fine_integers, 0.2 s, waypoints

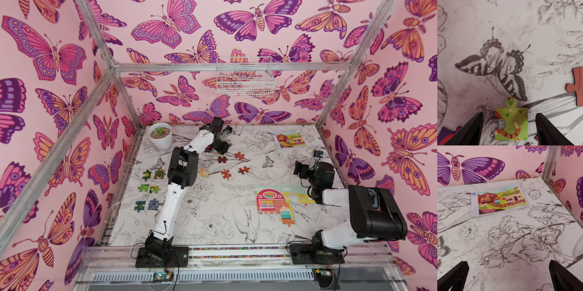R 379 -357 94, 90 -13 -42, -16 -99 -3, 92. L 540 56 25, 32 -30 -90, -67 -74 0, 61. Camera -137 90 879, 63 -1 -77, -2 -100 0
37910,-35677,9418,25849,-2259,16572,9233,53960,5609,2489,27175,-10438,6249,6054

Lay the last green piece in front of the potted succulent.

37912,-35663,9420,25846,-2256,16590,9240,53511,5191,190,27329,-10488,5850,6028
